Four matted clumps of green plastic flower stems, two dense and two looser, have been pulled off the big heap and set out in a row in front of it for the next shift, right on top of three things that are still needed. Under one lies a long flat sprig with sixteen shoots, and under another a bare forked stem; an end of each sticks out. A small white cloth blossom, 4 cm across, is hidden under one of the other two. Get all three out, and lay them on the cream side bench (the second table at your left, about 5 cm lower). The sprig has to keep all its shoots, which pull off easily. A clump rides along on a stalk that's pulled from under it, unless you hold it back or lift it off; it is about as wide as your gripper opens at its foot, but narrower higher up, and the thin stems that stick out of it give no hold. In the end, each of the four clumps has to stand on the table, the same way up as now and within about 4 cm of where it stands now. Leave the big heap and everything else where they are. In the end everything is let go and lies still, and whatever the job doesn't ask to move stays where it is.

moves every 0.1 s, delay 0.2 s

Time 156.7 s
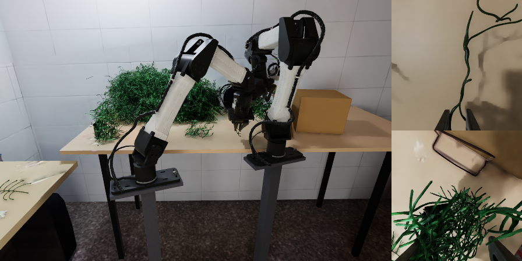C522 R577561495527591530548515413066 L547593475496592540600503504017

L440452517505496495500
L437443522508494493500
L435447520508494493500
L432455516506494495500
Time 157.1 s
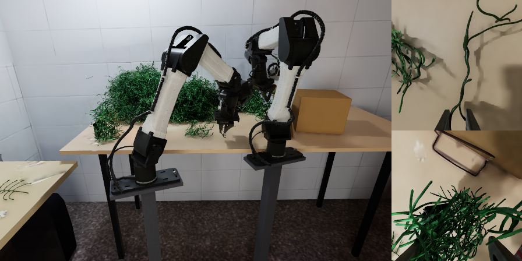C522 R577561495527591530548515413066 L528592475490593535599508509017

R492505498499500498500 L431461514505494496500
R484509497498500497500 L431462513505493497500
R468517494496500491500 L429463510505492498500
R454524491493501487500 L428463508504492498500
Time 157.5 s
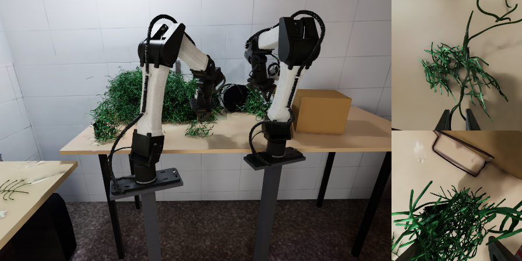C522 R577561495528591531547515413066 L504581480488593536598504522017

R457531489492502485500 L426465505503492499500
R469532487493506484500 L426466503503491499500
R488528489497507488500 L426467501503491499500
R498525491498506491500 L427465501504491499500
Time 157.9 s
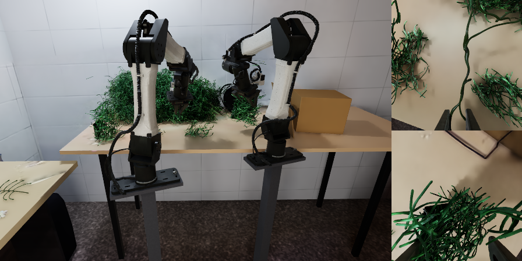C522 R561570495536590527553504415066 L478574484483592535593503537017

R503521492499504494500 L427462501505490499500
R504523492499502495500 L428458503507490500500
R502522492498501496500 L428459501507489500500
R501519493498500497500 L427462497507489501500
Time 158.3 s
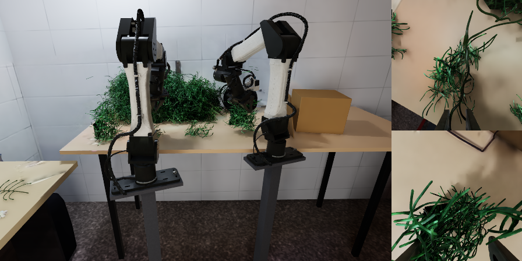C522 R559575494543587523548500412066 L452571483478593529585504552017

R501515494 L427468491505489501500
R501512493498499498500 L427475486504488501500
R501511492498499497500 L429482480503488500500
R502510492497499497500 L431487474503488500500
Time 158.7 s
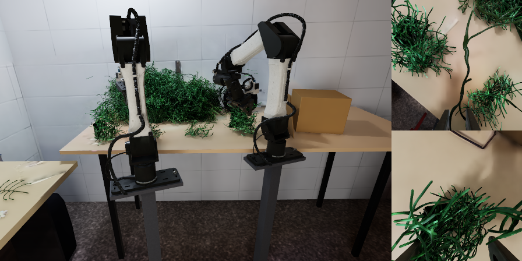C522 R559578494544587524547500412066 L426563481472592528574502567017

R502509491497499497528 L435491466503488501500
R502509491497499497528 L438492462503488502500
R502508492497500498516 L443495456504488502500
R501505495 L448500451504488502500
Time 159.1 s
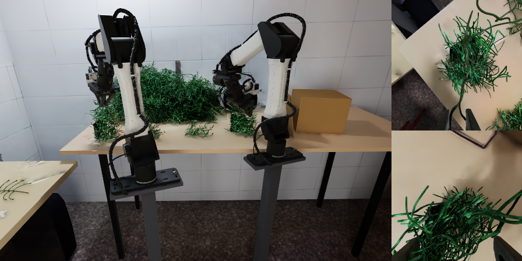C522 R559579494544587524548500412085 L402562469468592521560502580017

R501503498 L454505445504488503500
R500501499 L458505443505488504500
R500496499 L460501442506488507500
R500491499 L461496443507488509500
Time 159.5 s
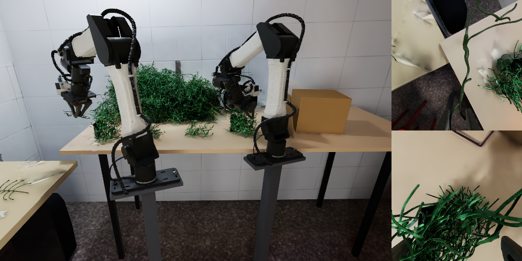C522 R559581492545586522548498412093 L386568449468594511543504590017

R500481499 L462494442507489511500
R500472499 L462496441507489511500
R499457499501494498500 L463498439506490511500
R499447498503488497500 L463499439505490511500
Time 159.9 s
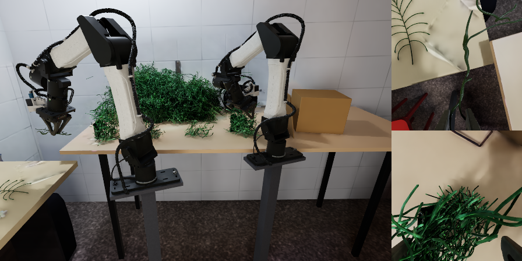C522 R559580492545586522547497412093 L376576426468595505525503597017

R500437495506479494500 L462501440505491511500
R500431495508471492500 L462506439504492510500
R500439495506473492500 L462514438503493508500
R500449496504478492500 L464519437502493507500
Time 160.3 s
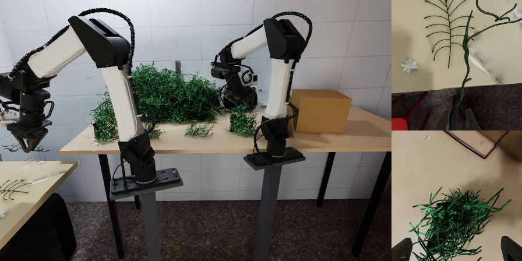C522 R557567493544584532557502418093 L367580403465594501507502600017

R502467497501487493500 L464520437501494508500
R503480497499492495500 L460516437501494509500
R504485497499495497500 L456516437500495511500
R503486498500496499500 L453516436500496512500
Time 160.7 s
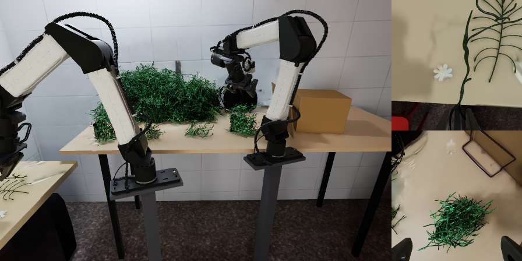C522 R556556493541580544572502430093 L362591380468595497493501600017

R503486499501497499500 L456520442499497512500
R502485499 L459524447499498511500
R502487499 L464521463498501511500
R502491498 L468517475498503511500
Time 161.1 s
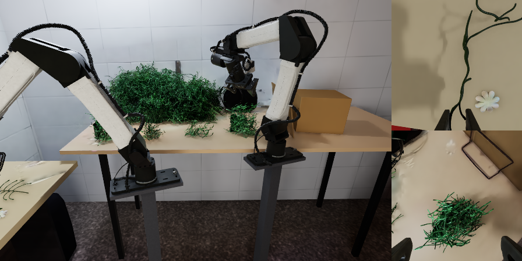C522 R556555492541579544573500432093 L355604360468595494482500598017

R502497498 L471507486498504511500
L472501490498504512500
R499501501 L474493492498503511500
R499500501 L478490492499503510500
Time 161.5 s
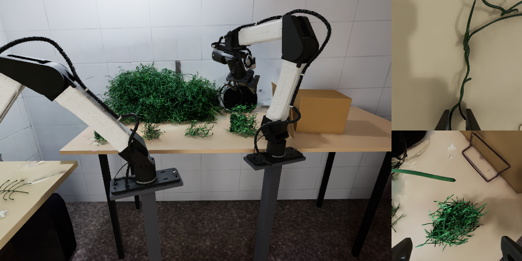C522 R557552492541579546574500433093 L352615353468594494482500598017

L482490493499503508523
L483490494499502507523
L484490494499502507514
L484490494499502507500
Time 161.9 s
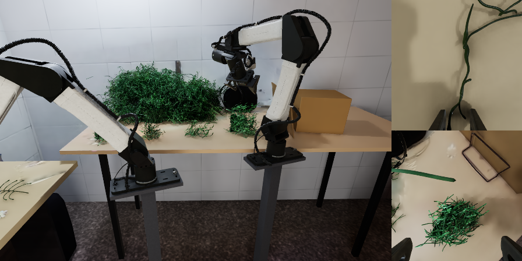C522 R557552492541579546574500433093 L350615353465593494483500598032

L486481495499502506500
L489473496500501505500
L495457499500501503500
L501442501
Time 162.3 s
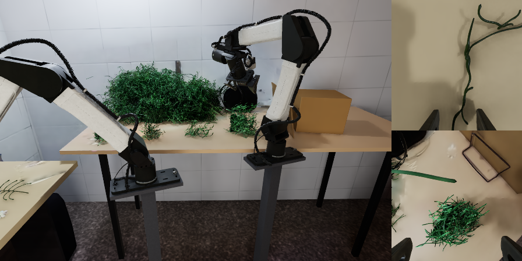C522 R557552492541579546574500433093 L347614352461592494484500599039

L507420503500500501514
L508400502499500503514
L512397503499500502518
L518405505500500500511
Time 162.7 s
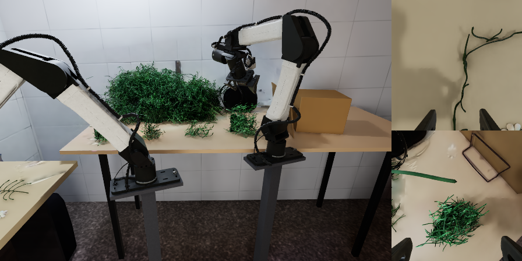C522 R557552492541579546574500433093 L346602351460592494484499599049

L522431507501500497508
L525452508502500495500
L523472508503500495500
L519481506502500496500
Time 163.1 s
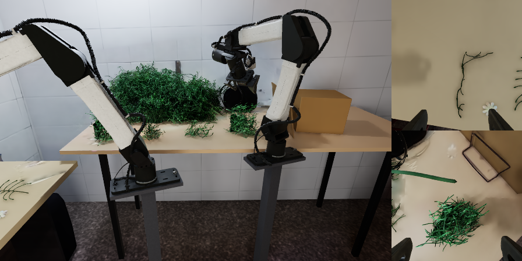C522 R557552492541579546574500433093 L345575350456589492484500599065

L514482505
L509479504
L507478503
L506478503
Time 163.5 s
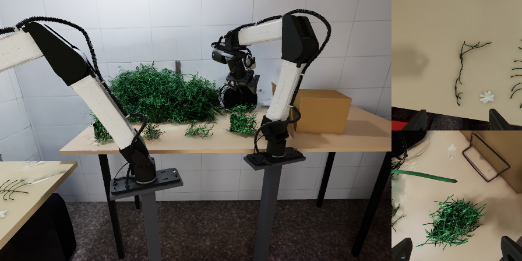C522 R557552492541579546574500433093 L349575351461592495484499599065

L504479502499501503500
L502485501
L501493501
hold
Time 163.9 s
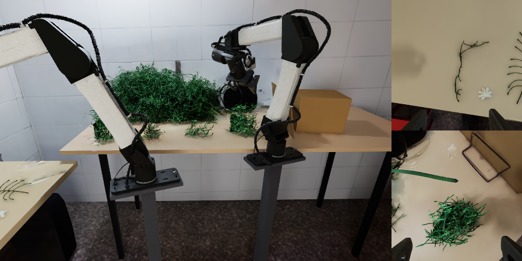C522 R557552492541579546574500433093 L350570352459591494484499599065

L501505500
L500504500
L500504500
L500504500
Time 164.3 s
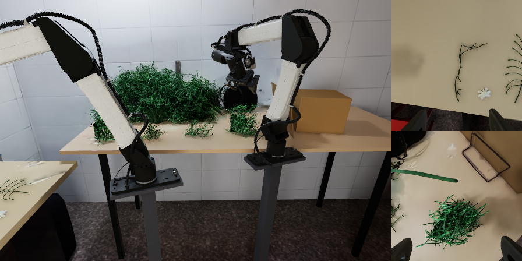C522 R557552492541579546574500433093 L350568352459591494485499599065

L500504500
L500504500
L500504500
L500504500
L500504500
L500504500
L500504500
L500503500
L500503500
L500503500
L500503500
L500503500
L500503500
L500503500
L500503500
L500503500
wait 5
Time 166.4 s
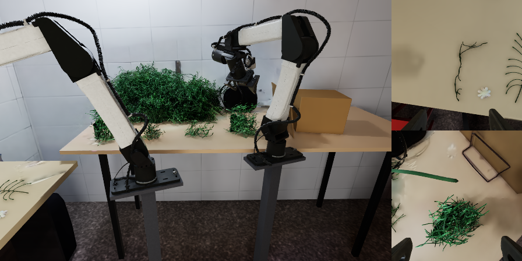C522 R557552492541579546574500433093 L350569352459591494485499599065

done
